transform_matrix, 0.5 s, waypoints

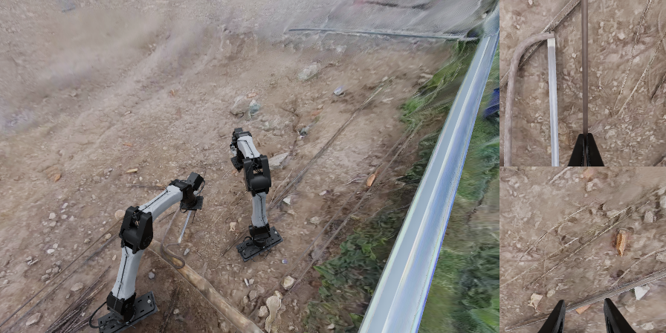R 344 -395 205, 12 -3 -99, -2 -100 3, 39. L 298 -103 121, 18 -14 -97, -57 -82 1, 5. Camera -418 -11 1188, 58 -32 -75, -49 -87 0
right matrix: 0.993 -0.019 0.119 0.344 -0.015 -0.999 -0.033 -0.395 0.120 0.031 -0.992 0.205; gripper: 0.039
left matrix: 0.802 -0.569 0.181 0.298 -0.553 -0.822 -0.137 -0.103 0.227 0.010 -0.974 0.121; gripper: 0.005

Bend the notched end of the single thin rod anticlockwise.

right matrix: 0.980 -0.131 0.153 0.333 -0.129 -0.991 -0.022 -0.397 0.154 0.002 -0.988 0.228; gripper: 0.040
left matrix: 0.898 -0.392 0.201 0.331 -0.385 -0.920 -0.076 -0.041 0.214 -0.009 -0.977 0.141; gripper: 0.000
